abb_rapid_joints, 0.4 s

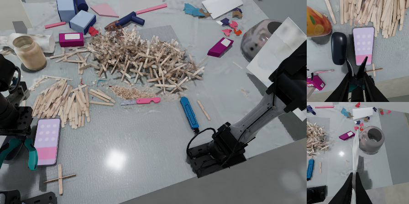R joints -77 94 111 -87 -33 -69, 164 -611 320, 60 -15 -79, -8 -99 13, 9. L joints -15 77 56 -70 0 0, 200 254 118, -1 0 -100, -27 -96 0, 31. Camera -119 37 703, 46 -25 -85, -32 -94 11
T_ROB_R: MoveAbsJ [-76.9,94.5,110.8,-86.8,-33.0,-69.2], vmax, fine, tool0;
T_ROB_R: g_MoveTo 8.7;
T_ROB_L: MoveAbsJ [-15.4,77.1,55.8,-69.6,0.3,0.3], vmax, fine, tool0;
T_ROB_L: g_MoveTo 30.6;

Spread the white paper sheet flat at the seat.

T_ROB_R: MoveAbsJ [-76.9,94.5,110.7,-86.8,-33.0,-69.2], vmax, fine, tool0;
T_ROB_R: g_MoveTo 0.0;
T_ROB_L: g_MoveTo 15.7;
